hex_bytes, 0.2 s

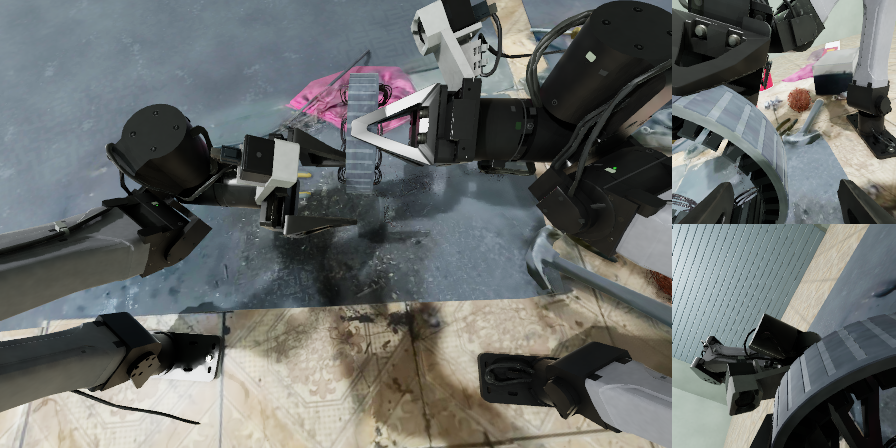R 20 249 187, -100 2 6, 5 88 47, 17. L 2 315 153, 100 1 -9, -9 22 -97, 67. Camera 539, -3 94 34, 100 3 0

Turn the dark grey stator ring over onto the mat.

800800800800800800FFF7F87F884080080080046C
